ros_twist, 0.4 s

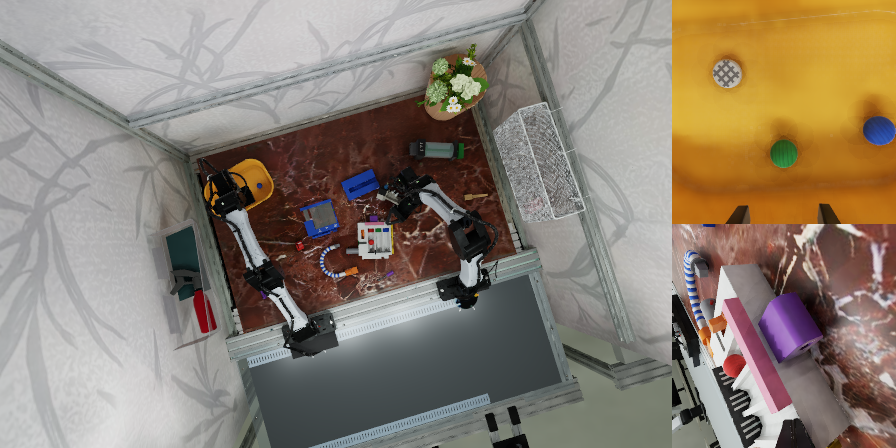R 304 -94 39, -36 69 -63, 29 -56 -78, 0. L 535 409 78, 21 5 -98, 19 -98 -1, 35. Camera 285 116 1378, 5 -1 -100, -27 -96 0

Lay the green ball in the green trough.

right_twist: {linear: {x: 0.000, y: 0.000, z: 0.000}, angular: {x: 0.00, y: 0.00, z: 0.00}}
right_gripper: {position: 0.000}
left_twist: {linear: {x: 0.014, y: 0.006, z: -0.065}, angular: {x: 0.00, y: 0.00, z: 0.00}}
left_gripper: {position: 0.036}
